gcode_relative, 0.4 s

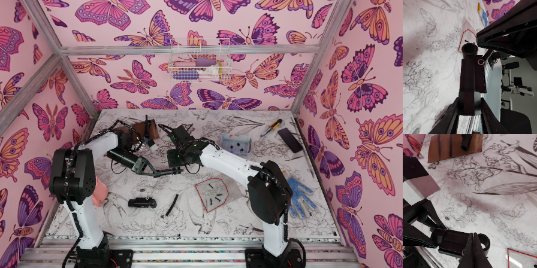R 340 65 140, 34 46 -82, 35 -87 -34, 0. L 293 142 116, -27 -84 -47, -47 -31 83, 30. Camera -116 -51 884, 62 0 -78, 0 -100 -1

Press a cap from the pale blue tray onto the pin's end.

T1 G91 G1 X23.6 Y-51.6 Z-10.7 A-3.8 B0.6 C-0.5 S20.0
T2 G91 G1 X6.5 Y-10.0 Z9.0 A3.3 B6.3 C7.8 S0.0
